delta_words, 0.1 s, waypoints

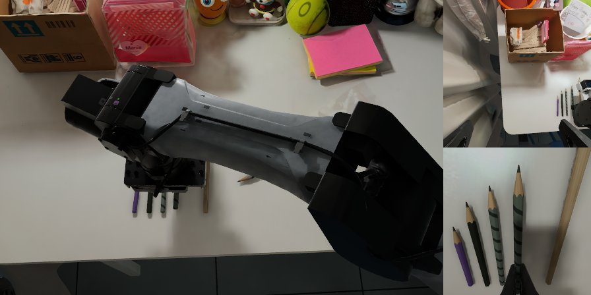R -108 685 207, 0 100 -1, 100 0 -3, 6. L -352 400 280, 3 88 47, 100 -1 -3, 94. Camera 709, -6 93 35, 100 6 0

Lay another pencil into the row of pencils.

R down 4 near 2 tipaway 0 close 6 L open 1
